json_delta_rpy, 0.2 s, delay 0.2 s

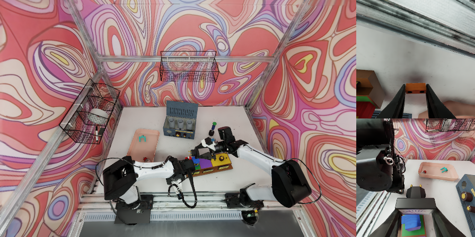R 213 -51 176, -11 95 -29, 99 11 -1, 52. L 119 87 32, 15 5 -99, -31 95 1, 33. Camera -121 64 886, 64 -1 -77, -1 -100 0

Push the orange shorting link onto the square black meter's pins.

{"right": {"grip": 0.40}, "left": {"position": {"x": 9.8, "y": -6.0, "z": 15.5}, "rotation": {"roll": -9.2, "pitch": 5.2, "yaw": 9.8}, "grip": 0.20}}
